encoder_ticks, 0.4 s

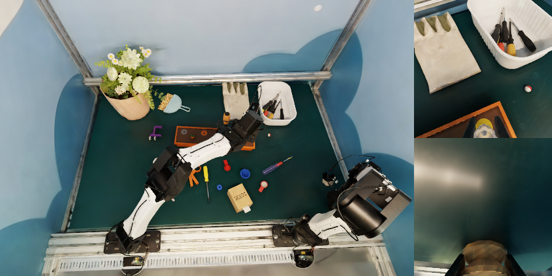R joints -51 89 41 -47 11 -63, 101 -483 18, -21 -5 -98, 21 -98 1, 41. L joints -51 133 108 -15 -18 -15, 428 -154 125, 70 -37 -61, -47 -88 0, 17. Camera -88 44 935, 49 -2 -87, -3 -100 1
1471,3055,2511,1510,2169,1334,41,1467,3565,3280,1878,1841,1874,17

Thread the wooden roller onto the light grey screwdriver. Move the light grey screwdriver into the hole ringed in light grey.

1471,3030,2526,1477,2169,1335,0,1464,3558,3303,1847,1839,1873,0
